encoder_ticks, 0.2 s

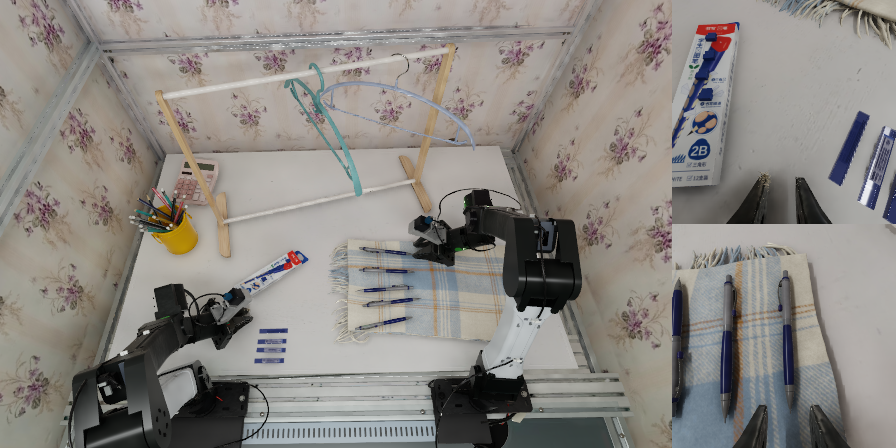R joints -5 111 62 -35 -49 -82, 348 -206 49, 12 74 -66, 99 -17 -1, 30. L joints 17 65 10 -18 49 67, 185 229 31, 42 -66 -62, -84 -54 0, 20. Camera -129 -7 923, 54 1 -84, -1 -100 -2
1993,3317,2755,1646,1493,1117,30,2247,2783,2164,1840,2606,2811,20

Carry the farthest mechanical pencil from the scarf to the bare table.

1992,3324,2771,1623,1459,1101,30,2244,2780,2163,1837,2607,2805,20
